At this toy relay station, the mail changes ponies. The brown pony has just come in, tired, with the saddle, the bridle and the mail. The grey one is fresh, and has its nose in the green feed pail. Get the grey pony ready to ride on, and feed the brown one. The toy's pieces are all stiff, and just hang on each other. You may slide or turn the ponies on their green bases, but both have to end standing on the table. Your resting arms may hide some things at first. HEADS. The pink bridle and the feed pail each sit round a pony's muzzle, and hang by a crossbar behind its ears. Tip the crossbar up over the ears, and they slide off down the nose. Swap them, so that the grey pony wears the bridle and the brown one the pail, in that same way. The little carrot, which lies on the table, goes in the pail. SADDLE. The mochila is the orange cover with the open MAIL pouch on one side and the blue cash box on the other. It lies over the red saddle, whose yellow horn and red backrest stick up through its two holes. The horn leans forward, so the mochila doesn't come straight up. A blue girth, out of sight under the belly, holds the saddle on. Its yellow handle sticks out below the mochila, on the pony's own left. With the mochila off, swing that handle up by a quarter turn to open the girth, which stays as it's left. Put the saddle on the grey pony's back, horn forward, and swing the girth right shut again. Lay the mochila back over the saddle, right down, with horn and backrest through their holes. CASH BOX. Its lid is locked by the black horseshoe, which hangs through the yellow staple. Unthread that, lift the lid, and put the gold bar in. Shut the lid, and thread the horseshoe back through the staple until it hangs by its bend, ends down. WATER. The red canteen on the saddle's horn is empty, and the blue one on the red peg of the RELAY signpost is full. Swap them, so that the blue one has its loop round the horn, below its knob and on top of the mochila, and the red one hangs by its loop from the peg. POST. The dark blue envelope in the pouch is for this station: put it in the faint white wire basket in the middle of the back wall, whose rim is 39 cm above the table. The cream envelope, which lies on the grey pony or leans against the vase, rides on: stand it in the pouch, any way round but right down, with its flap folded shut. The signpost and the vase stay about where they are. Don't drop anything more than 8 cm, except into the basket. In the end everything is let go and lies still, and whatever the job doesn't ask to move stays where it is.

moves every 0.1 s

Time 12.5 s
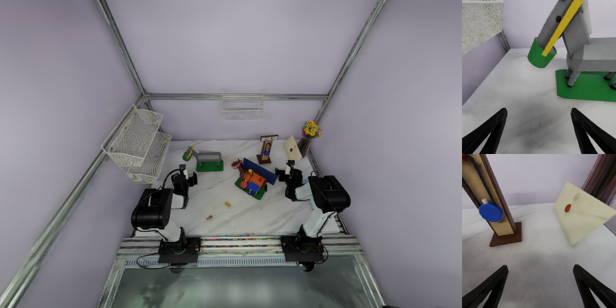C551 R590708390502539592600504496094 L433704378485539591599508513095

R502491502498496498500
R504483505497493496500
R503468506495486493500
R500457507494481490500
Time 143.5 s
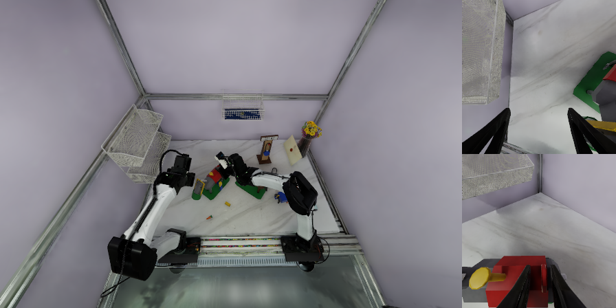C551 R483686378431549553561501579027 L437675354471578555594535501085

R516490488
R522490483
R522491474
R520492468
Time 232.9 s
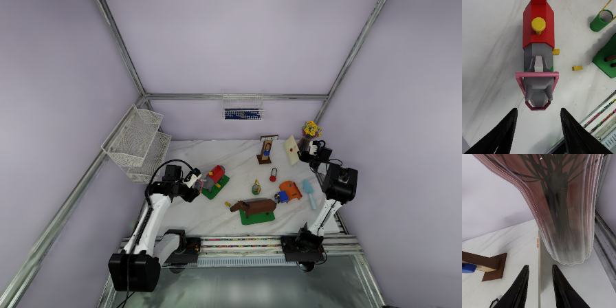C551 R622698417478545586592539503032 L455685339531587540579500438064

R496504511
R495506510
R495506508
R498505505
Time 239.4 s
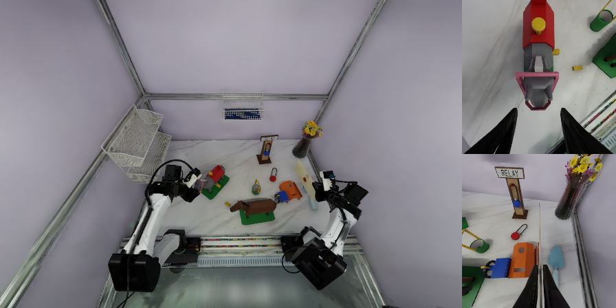C551 R611676344484551585598498520005 L455685339531586540579500438064

R482507473502494502495
R482502482504494501495
R486505491504494502495
R488508497504494502495
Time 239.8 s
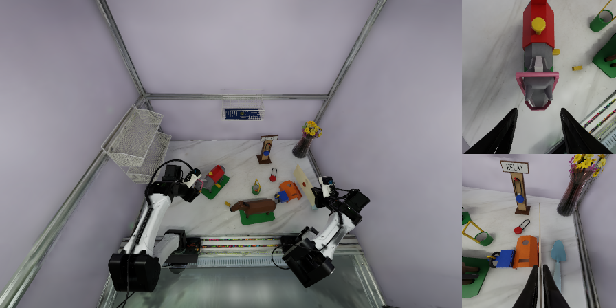C551 R608678339483551584597496522005 L455685339531586540579500438064

R491509499504496502495
R493508500504497502495
R495505502505497501495
R497503503506497500495
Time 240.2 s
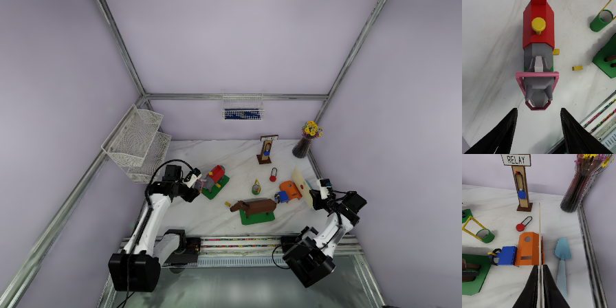C551 R607682338481552583597498523005 L455685339531586540579500438064

R498503503506497499495
R497501503506497500495
R497498503506498500495
R497496503506498500495
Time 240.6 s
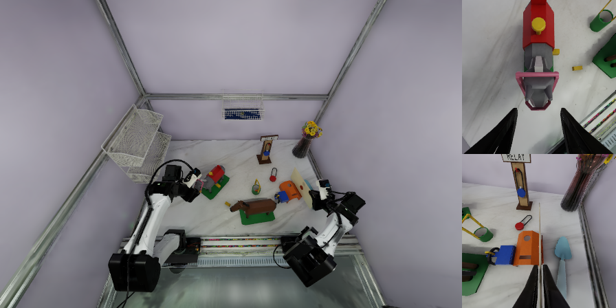C551 R608684338481553583597498524005 L455685339531586540579500438064

R496495502506498500495
R496495502506498500495
R496495502506498500495
R497495502505498501495
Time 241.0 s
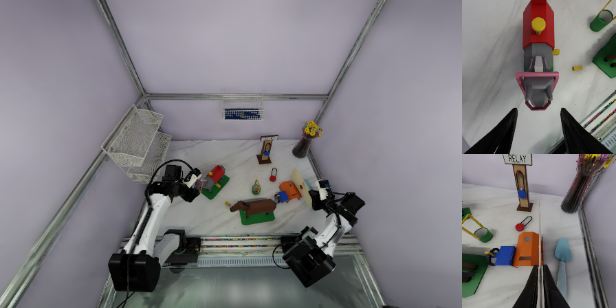C551 R607684338480550584597497525005 L455685339531586540579500438064

R498495502504499500495
R499497501
hold
hold
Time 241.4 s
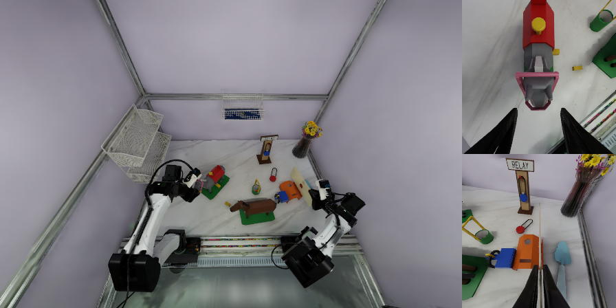C551 R607682339480548586597495526005 L455685339531586540579500438064

hold
hold
hold
R501507498498501500495
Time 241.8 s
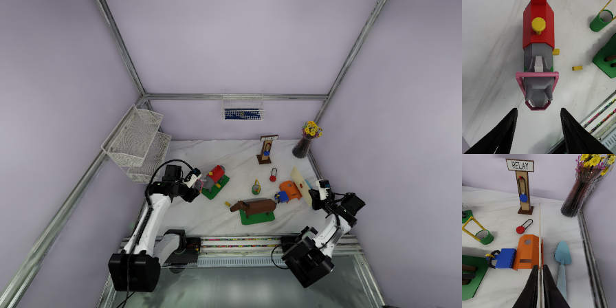C551 R607682339480547586597496525005 L455685339531586540579500438064

R502513497498502500495
R502518497498502500495
R503518498498502499495
R504517499
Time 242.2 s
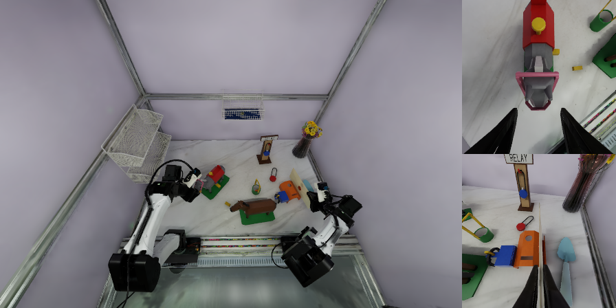C551 R606688338479548585597499525005 L455685339531586540579500438064

R505517500499502499495
R505513500
R505512501
R505511501
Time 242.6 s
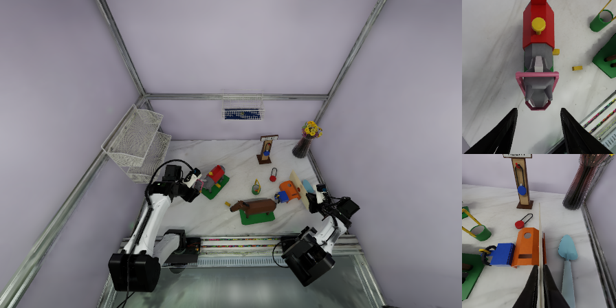C551 R607692338480548585597499524005 L455685339531586540579500438064

R504511501
R504511500
R504509501
R504510500
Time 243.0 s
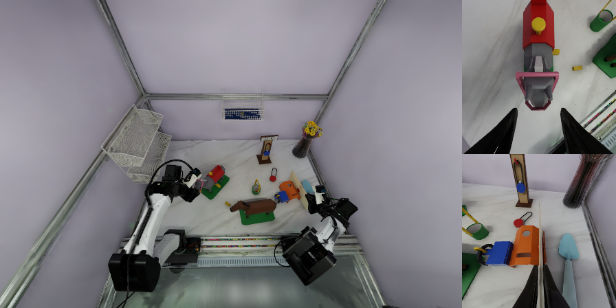C551 R607695338480548585597499524005 L455685339531586540579500438064

R504510500
R503506500499500498495
R503502500500500497495
R502502499
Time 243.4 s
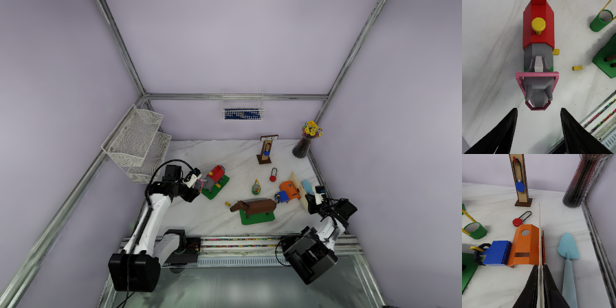C551 R607696338480548585597499523005 L455685339531586540579500438064

R502502499
R502502499
R501502499
R501502499
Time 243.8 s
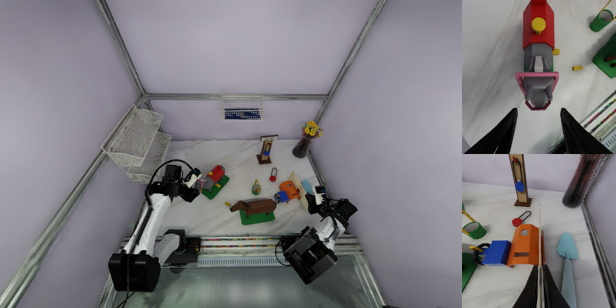C551 R608696338480548586597498523005 L455685339531586540579500438064

R501502499
R501502500
hold
hold
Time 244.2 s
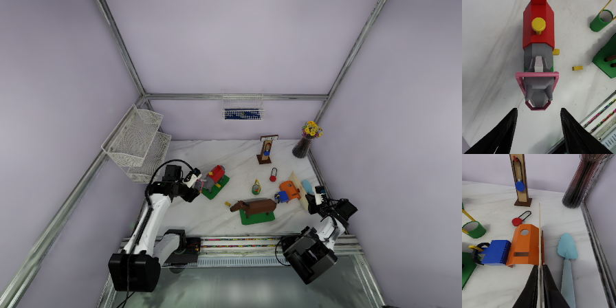C551 R608696338481548586597497524005 L455685339531586540579500438064

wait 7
R500502499
hold
hold
hold
hold
hold
hold
R499501499499500501519
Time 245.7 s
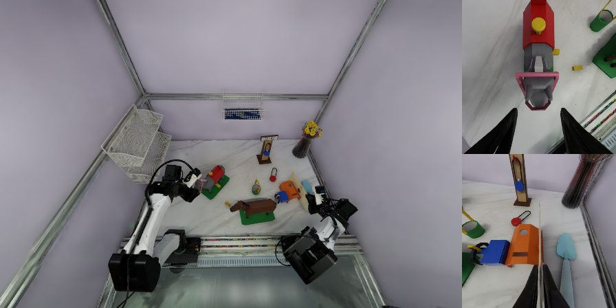C551 R608696338482548585597496523007 L455685339531586540579500438064

R499501499499500501519
R499500500500500501515
R498495501
R499494502503499500500
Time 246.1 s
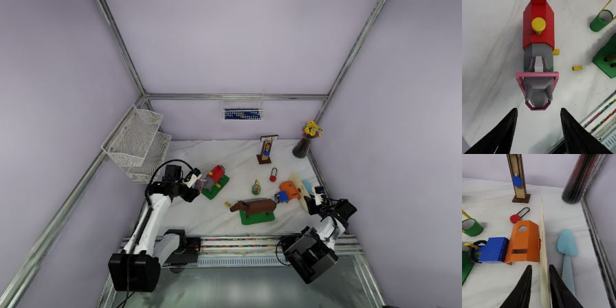C551 R608698338482551584598497522023 L455684339531586540579500438064

R499494502503499500500
R498495502
R498495502
R499495502
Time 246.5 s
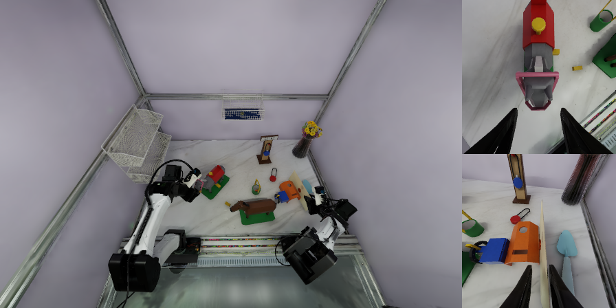C551 R608697338482550585597497522023 L455684339531586540579500438064

R500497501
R500498501
R501498501
hold
